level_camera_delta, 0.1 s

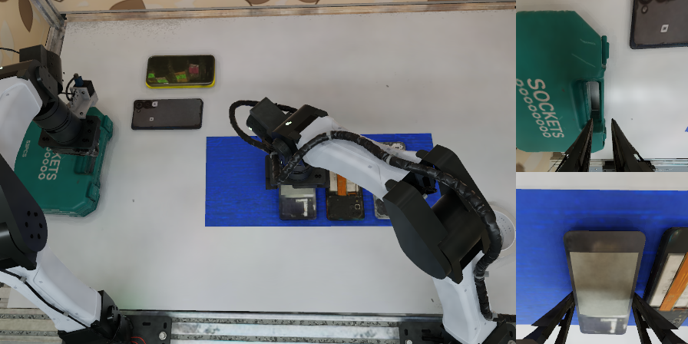R 29 826 303, 2 100 6, 100 -2 0, 75. L -390 764 356, 0 100 0, 100 0 -7, 27. Camera 847, -6 93 37, 100 6 0

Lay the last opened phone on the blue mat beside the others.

R498490504504501502490 L500500500500500500499
